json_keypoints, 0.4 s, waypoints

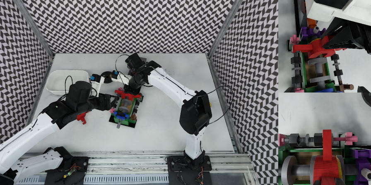R 334 14 163, 13 47 -87, 96 -27 0, 14. L 256 88 224, 58 -57 -58, -40 -82 40, 68. Camera -119 -39 880, 52 -1 -85, -1 -100 1
{"right": {"points": [318.4, -42.1, 267.3, 317.8, 18.7, 162.5, 350.5, 9.7, 162.6]}, "left": {"points": [186.6, 156.6, 293.3, 238.6, 52.2, 241.3, 274.0, 124.1, 206.0]}}

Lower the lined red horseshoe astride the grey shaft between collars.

{"right": {"points": [318.8, -42.6, 257.2, 324.5, 16.9, 152.6, 343.8, 11.6, 152.5]}, "left": {"points": [186.2, 156.7, 293.9, 238.5, 52.0, 242.3, 273.8, 124.5, 206.5]}}
